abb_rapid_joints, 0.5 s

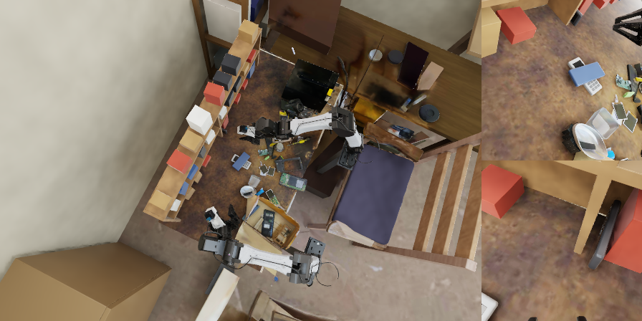R joints 20 123 86 1 0 -5, 558 -106 113, 77 28 -57, 38 -92 6, 25. L joints 12 115 102 -53 54 30, 475 268 214, 41 -74 -53, -64 -65 42, 73. Camera 386 287 1325, 10 -22 -97, -91 -41 0
T_ROB_R: MoveAbsJ [20.1,122.6,86.2,1.2,0.3,-4.5], vmax, fine, tool0;
T_ROB_R: g_MoveTo 25.1;
T_ROB_L: MoveAbsJ [12.0,115.1,102.5,-52.6,54.4,30.3], vmax, fine, tool0;
T_ROB_L: g_MoveTo 73.4;

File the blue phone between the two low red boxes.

T_ROB_R: MoveAbsJ [16.9,124.0,93.9,-18.9,-23.0,-26.6], vmax, fine, tool0;
T_ROB_R: g_MoveTo 24.5;
T_ROB_L: g_MoveTo 73.9;
